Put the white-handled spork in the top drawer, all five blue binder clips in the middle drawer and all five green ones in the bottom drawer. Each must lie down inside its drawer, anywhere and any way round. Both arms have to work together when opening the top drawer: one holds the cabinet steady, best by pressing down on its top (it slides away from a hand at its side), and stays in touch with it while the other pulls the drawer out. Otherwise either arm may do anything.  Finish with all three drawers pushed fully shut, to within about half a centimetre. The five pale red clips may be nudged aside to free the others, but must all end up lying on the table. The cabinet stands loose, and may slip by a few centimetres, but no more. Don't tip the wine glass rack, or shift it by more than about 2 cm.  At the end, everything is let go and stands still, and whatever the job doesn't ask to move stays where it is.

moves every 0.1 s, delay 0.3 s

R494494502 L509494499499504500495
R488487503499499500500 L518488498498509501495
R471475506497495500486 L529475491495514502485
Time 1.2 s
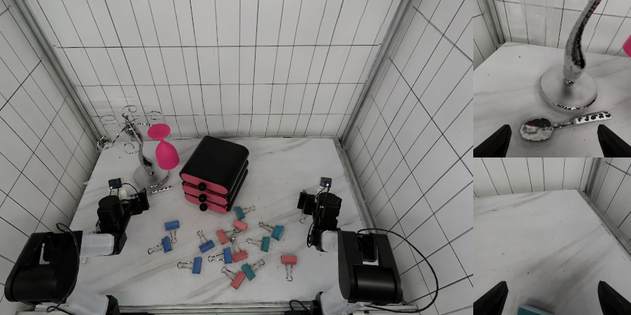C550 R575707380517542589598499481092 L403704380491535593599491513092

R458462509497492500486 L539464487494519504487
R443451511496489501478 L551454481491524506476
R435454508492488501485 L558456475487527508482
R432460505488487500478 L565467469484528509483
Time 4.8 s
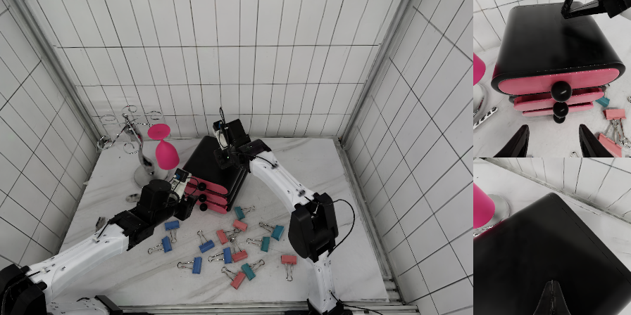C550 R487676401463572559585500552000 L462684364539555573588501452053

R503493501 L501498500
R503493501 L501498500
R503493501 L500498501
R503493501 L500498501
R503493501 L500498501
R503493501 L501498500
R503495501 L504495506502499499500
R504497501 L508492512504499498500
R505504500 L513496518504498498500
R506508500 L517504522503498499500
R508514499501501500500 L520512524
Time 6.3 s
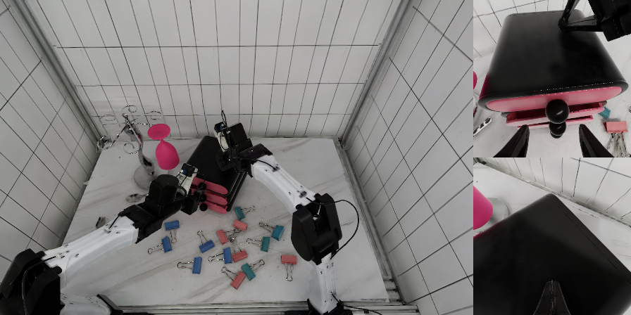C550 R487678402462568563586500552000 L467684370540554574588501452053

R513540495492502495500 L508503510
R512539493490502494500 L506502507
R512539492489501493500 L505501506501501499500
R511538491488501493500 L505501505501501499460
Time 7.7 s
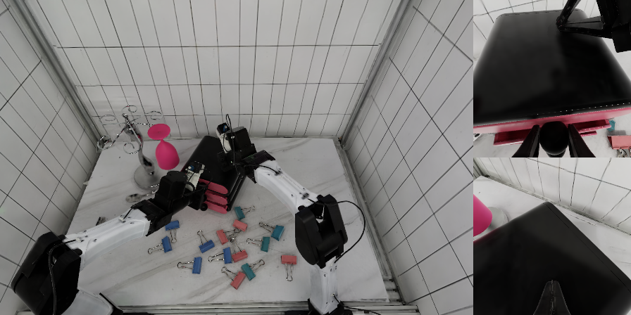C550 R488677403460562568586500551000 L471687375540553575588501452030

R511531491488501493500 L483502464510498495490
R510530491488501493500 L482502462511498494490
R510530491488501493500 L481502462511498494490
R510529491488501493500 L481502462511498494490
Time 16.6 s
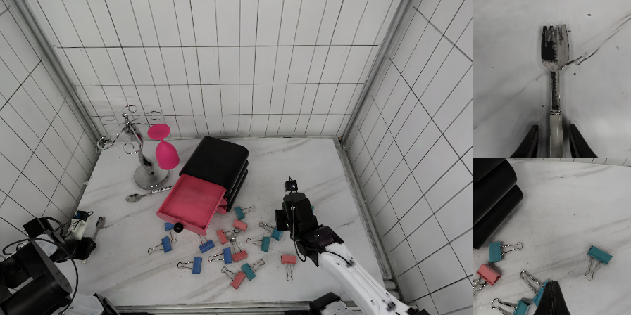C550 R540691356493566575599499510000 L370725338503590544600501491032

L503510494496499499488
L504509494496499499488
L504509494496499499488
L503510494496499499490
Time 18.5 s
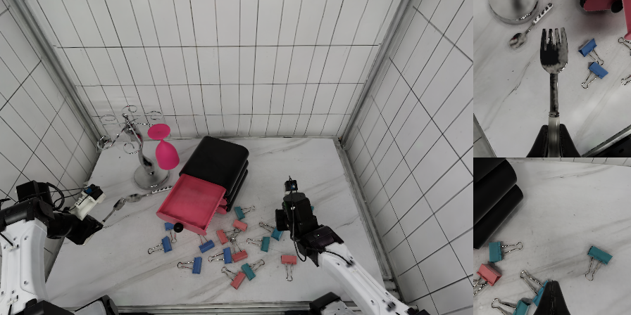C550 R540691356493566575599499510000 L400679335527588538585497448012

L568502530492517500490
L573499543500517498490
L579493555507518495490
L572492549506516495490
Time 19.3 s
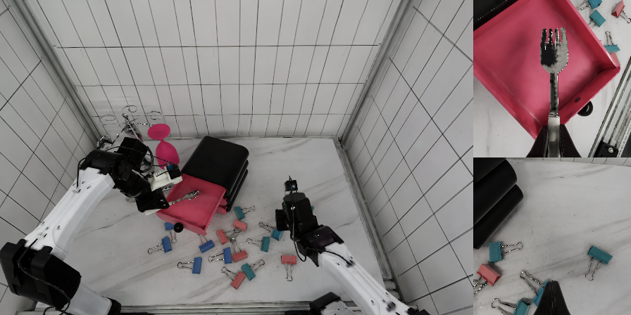C550 R540691356493566575599499510000 L449675350545589505543483411012

L509490502502503498490
L503491503504501500490
L499492506505500501490
L500492506505500501490
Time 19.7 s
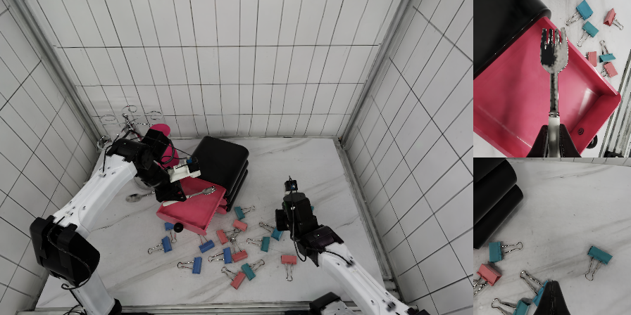C550 R540691356493566575599499510000 L459676355546589500535482408012

L500492506505500501490
L500492506505500501490
L500492506505500501490
L500492506505500501490
L500493505504500500490
L501496503503500500490
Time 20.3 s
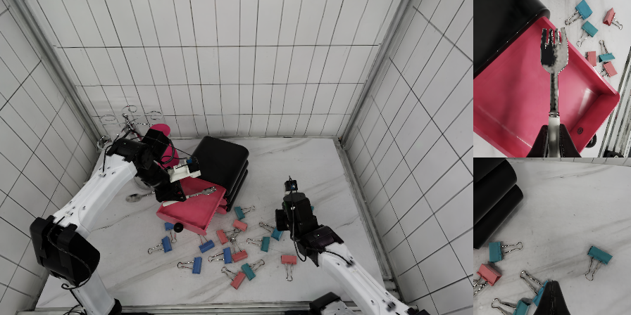C550 R540691356493566575599499510000 L459675355546589500535482408012

L501498501
L501498501
L501498501
L501498500
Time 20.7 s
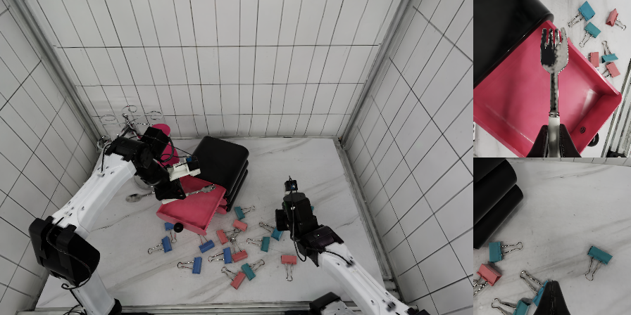C550 R540691356493566575599499510000 L458674356546589502536484408012

L501498500
L501498500
L501498500
L501498500
L501498500
L501498499
L501498499
L501498499
L502501499502500499490
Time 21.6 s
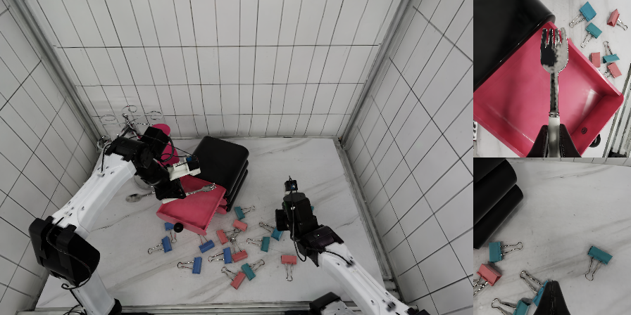C550 R540691356493566575599499510000 L458674357546589503536485408012

L502503500503500499490
L503511499
L502517498
L502523498
L501525500
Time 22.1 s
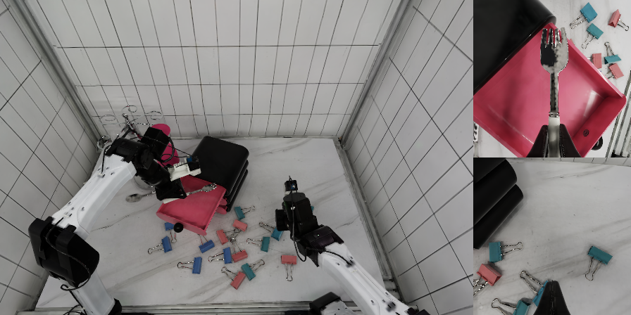C550 R540691356493566575599499510000 L459675357546589504535486407012

L501524501
L501521503503499499490
L501516503503499499490
L501513503503499498490
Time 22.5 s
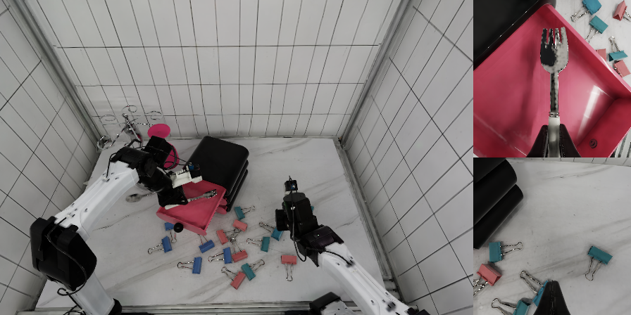C550 R540691356493566575599499510000 L459683356545589503535486407012

L501508502
L500506501
L500502500501499499519
L500500499500499499519
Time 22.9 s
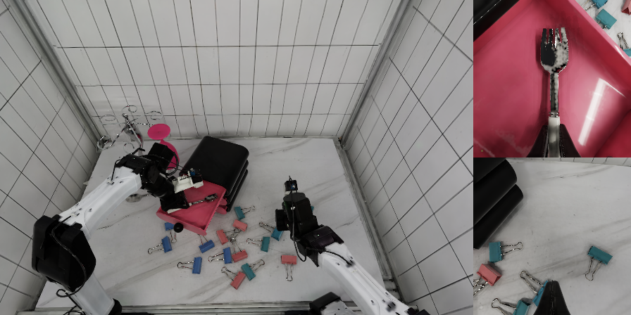C550 R540691356493566575599499510000 L459690357546589504535487407012

L499500498500499500515
L499501497
L499501497
L499501497
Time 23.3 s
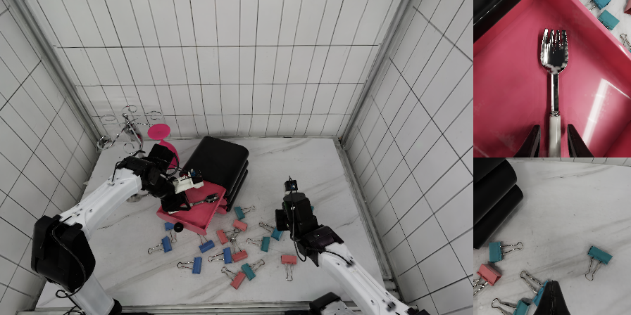C550 R540691356493566575599499510000 L459690357546588506535488407029

L497492494497499501500
L496484491495499502500
L496467492494499502500
L497455494495499502500
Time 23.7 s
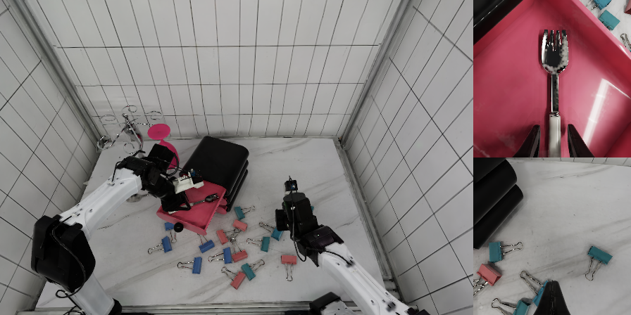C550 R540691356493566575599499510000 L459690357546588506535488407029

L497462493494499502500
L495477489491499503500
L493489481491497500500
L492491477493494496500
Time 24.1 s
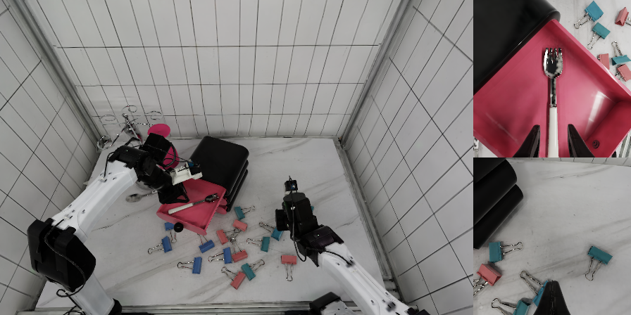C550 R540691356493566575599499510000 L460677359547588509535491407029

L488489473500487490487
L485483470506482485487
L476479470514474482484
L472477474519468482490
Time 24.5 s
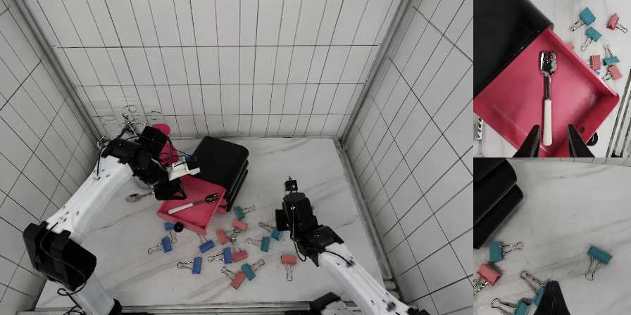C550 R540691356493566575599499510000 L458672355547588507536488408026

L475491479521466481488
L480503486522466481494
L484523498522467481500
L487532507523467482500
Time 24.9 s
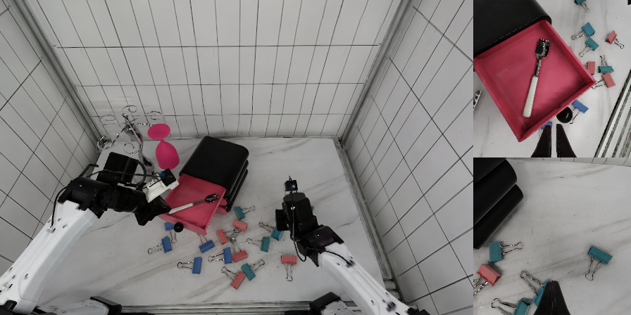C550 R540691356493566575599499510000 L450667340555578531555494417003

L490530516521471484500
L492520521520474486500
L494503526517480489500
L496498523513485491500
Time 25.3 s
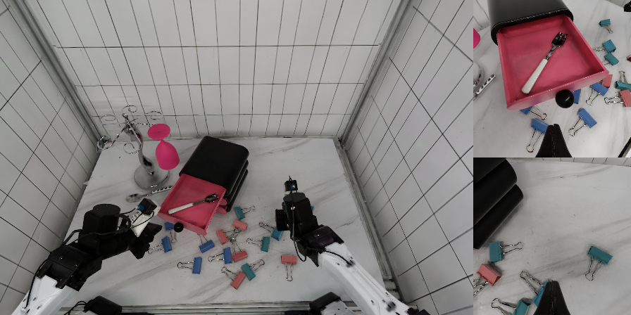C550 R540691356493566575599499510000 L444679331552561560576500435000

L496490519509489493500
L498490513507493494500
L500493507503497496500
L502498504500499498500
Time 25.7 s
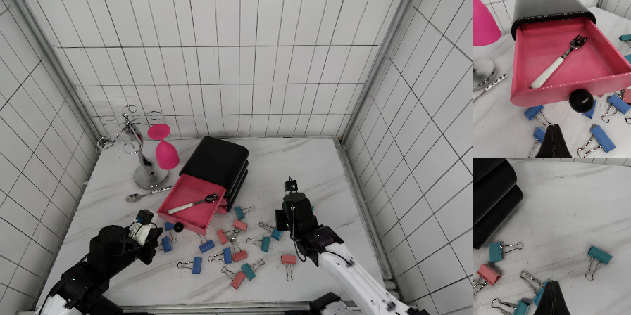C550 R540691356493566575599499510000 L443686335545549574585502447000

L501500503
L501500503
L501498503
L500497502
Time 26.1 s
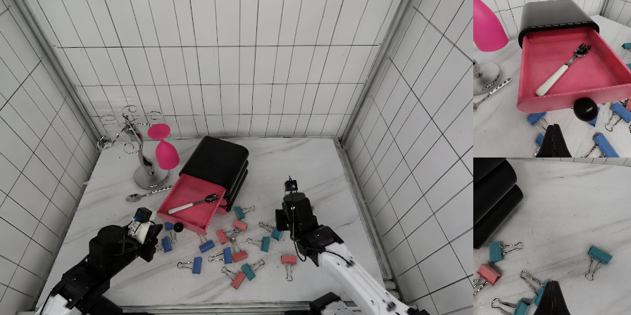C550 R540691356493566575599499510000 L443684336544546577586502449000

L500498503
L500498503
L500497503
L501498502
L501497502
L500498503
L500497503
L501497503
L501498502
L503500505
L505503508501500497500
L507505513501501497500
L508505516501501497500
L510498521503501497500
L511488525505500496500
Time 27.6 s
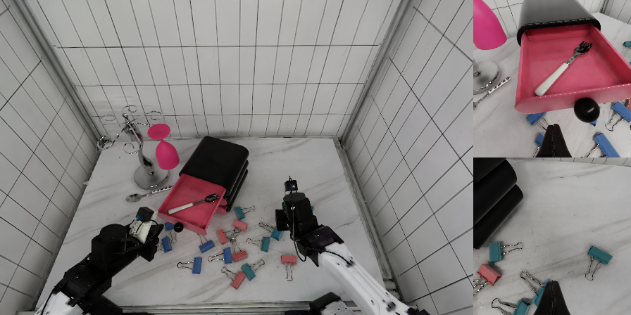C550 R540691356493566575599499510000 L443685337544547576586502449000

L512484529507500496500
L513480533508500496500
L515478540508500495500
L516479545508499495500
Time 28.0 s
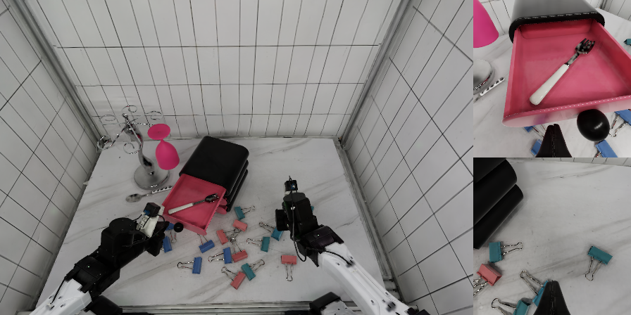C550 R540691356493566575599499510000 L446689341545550574585500448000

L518480549508499496500
L519478550509500495500
L519477551509500495500
L518478551509500495500
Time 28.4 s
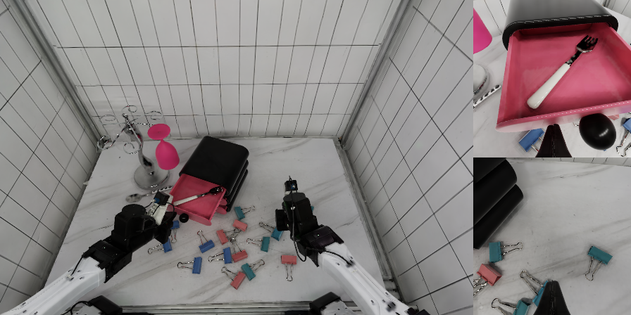C550 R540691356493566575599499510000 L451691351545552572585499448000

L518478550509499496500
L517479548509499496500
L514480543509499496500
L511482538508499496500
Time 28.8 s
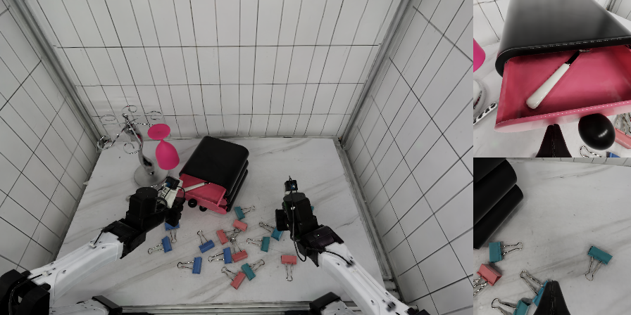C550 R540691356493566575599499510000 L456690365545552573585499447000

L508484531507499497500
L505485526506499497500
L503486521506499498500
L501488517506498498500
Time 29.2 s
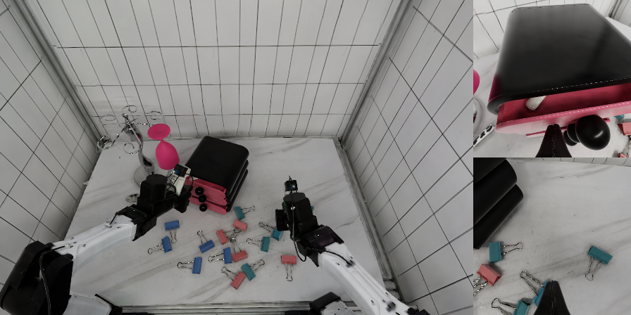C550 R540691356493566575599499510000 L461689375546550574585499448000

L500489514505498498500
L499490512505498498500
L499491512505498498500
L499492511504498498500
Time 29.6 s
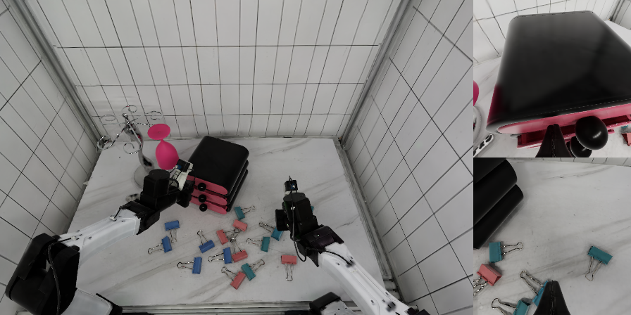C550 R540691356493566575599499510000 L462688379546549574585500448000

R493497504501501500514 L492495494502497500500
R485494507503502500506 L484499477499496502500
R466497507503502500507 L479497467499496502500
R454499507503502501500 L477495463499496501500
R439505505501502501513 L475498475499495501514
R432508505501504502509 L471506485497493502507
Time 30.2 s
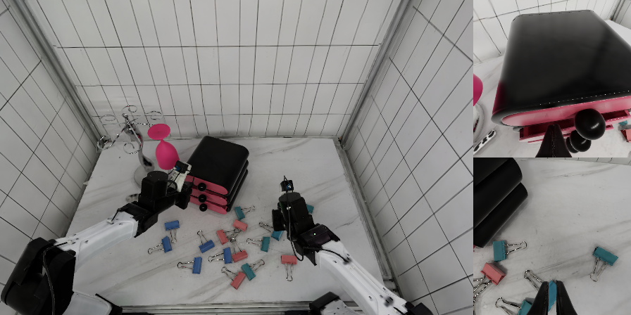C550 R535692356491566574599499513007 L460687375545549575586500448000

R430512503499505500514 L459513486493492502511
R433515500498506498510 L447516482491490502505
R435515501498506497515 L430515476490486503519
R435516500498505497510 L423515471489485503514
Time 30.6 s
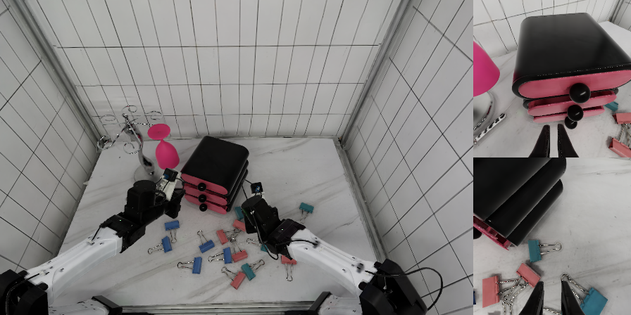C550 R512696356487569572598498520020 L454684367542548577587501451008

R435517500498504497515 L418517470487484503521
R434518500498504496510 L418522468486484503515
R434519500498503496514 L428521470486486502518
R434520500498503495510 L437519472487488501511
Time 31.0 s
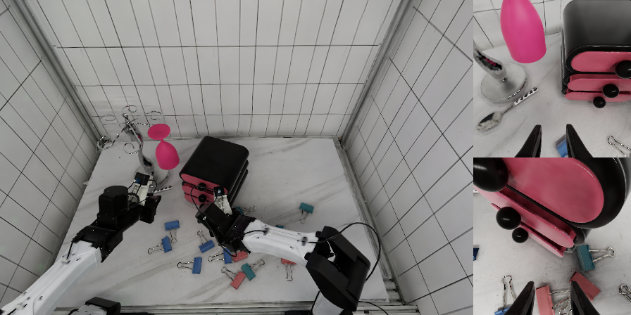C550 R484701355486571569598498522039 L430684362527553580595500468030

R440523499497502494514 L457511479490494500510
R444526499497502493509 L472502487495497500500
R461529498497502492508 L489495495
R475532497498502492500 L498495499
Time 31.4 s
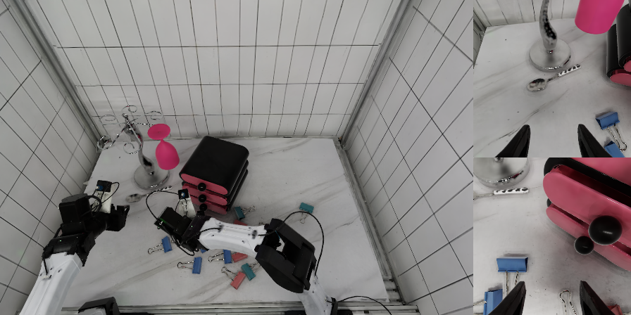C550 R456706355483572567597500524057 L403688354508563577599500490052

R495530497498503491500 L499499502500501500500
R504526499498503492500 L496502504500499500500
R509518500499503493500 L496501504
R509512500499502495500 L496500504
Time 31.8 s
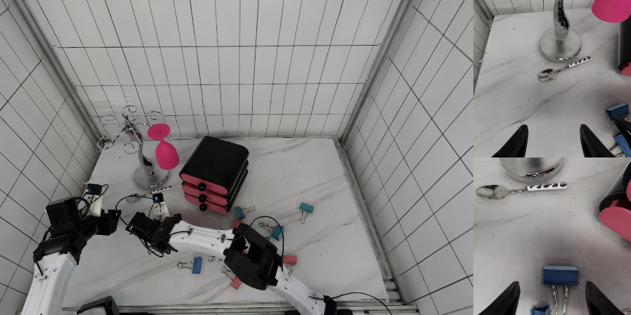C550 R437713354482574565597501526067 L399688351506565575600500492055

R508507502500501496500 L496498504
R507505504500501498500 L496498504
R507505504 L496498504
R507506504 L496498504
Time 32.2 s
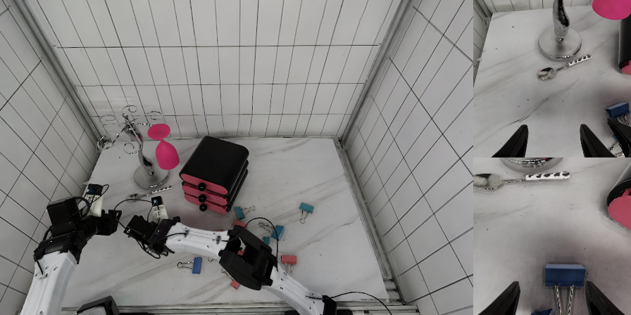C550 R437716354484575564597500525067 L399689351507566574600499491055

R508506502500501497500 L496497503
R508507501499501496500 L497497503
R508507501499501496500 L498497502
R509507501499501496500 L498498501
R509507501499501496500 L498498501
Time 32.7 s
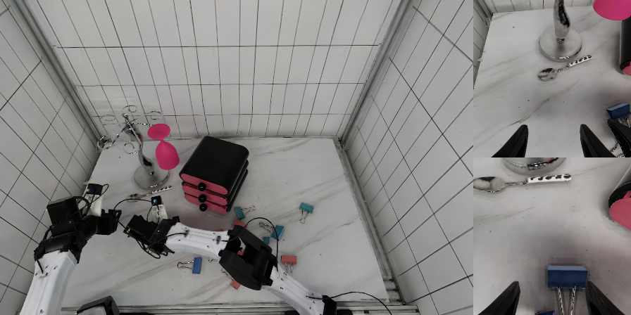C550 R436716354483574565597501525067 L398689352506566575600500492055

R509507501499501496500 L499498501
R509507501499501496500 L499498501
R509507501499501496500 L499498501
R508507501499500496500 L498498501
R508507501499500496500 L499498501
R506506501500500497500 L499498501
R505505500 L499499501
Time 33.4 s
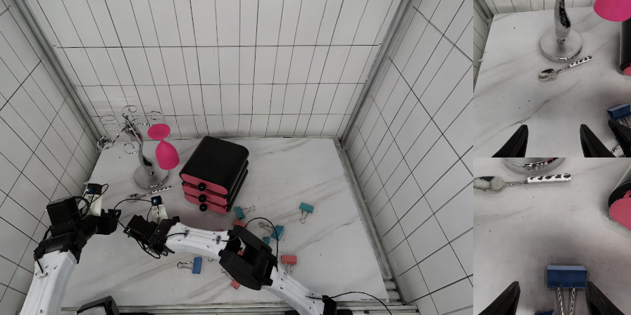C550 R436716354483575564597500525067 L398689352506566575600500492055

R504504500 L499499501
R503503500 L499499501
R503502500
R503502500
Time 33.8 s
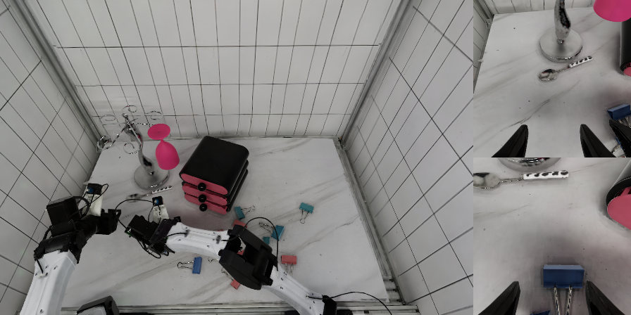C550 R437717354484575564597499525067 L398689352506566575600500492055

R502502501
R501500501
hold
hold
hold
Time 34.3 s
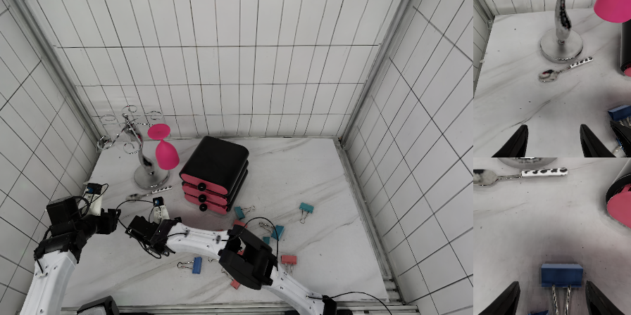C550 R438718354485576564597498525067 L398689352506565575600500492055

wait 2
R504498504502502500500
R506497507503504501500
R509508510503505500500
R511518512502505499500
R507523512501503499500
R503527511500501500500
R500526508
R499526504498499499500
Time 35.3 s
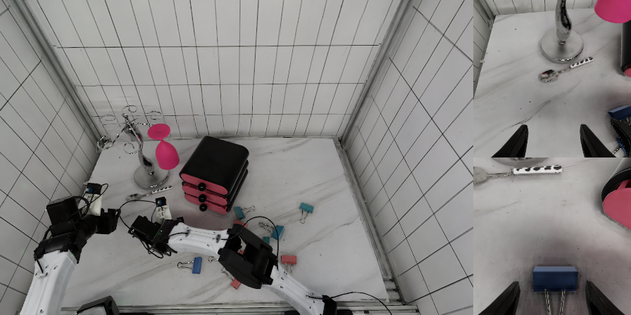C550 R440720356487575565597497523067 L398689352506565575600500492055

R497519502
R498516501498499499500
R499515500499499499500
R499514500
